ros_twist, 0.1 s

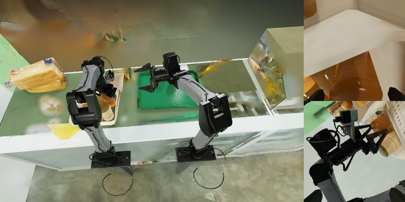R 331 48 255, 8 96 -25, -56 -16 -81, 89. L 339 252 113, -2 0 -100, -36 -93 0, 84. Camera -175 2 897, 50 -1 -86, -6 -100 -2

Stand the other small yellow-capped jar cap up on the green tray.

right_twist: {linear: {x: 0.000, y: 0.000, z: 0.000}, angular: {x: 0.00, y: 0.00, z: 0.00}}
right_gripper: {position: 0.090}
left_twist: {linear: {x: 0.000, y: 0.002, z: -0.035}, angular: {x: 0.01, y: 0.05, z: 0.00}}
left_gripper: {position: 0.084}
